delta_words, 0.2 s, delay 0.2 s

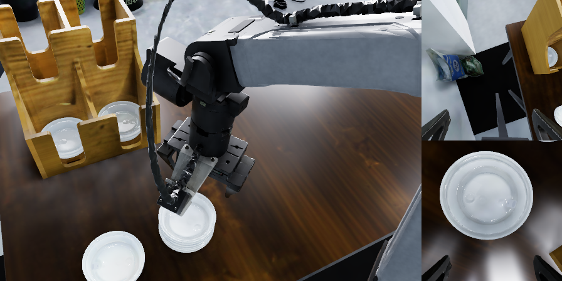R 34 470 334, -1 100 2, -89 -2 45, 93. L -421 240 280, -13 87 47, 98 3 21, 93. Camera 554, 7 75 66, 99 -10 0

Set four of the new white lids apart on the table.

R right 2 down 12 near 6 tipnear 1 tipright 1
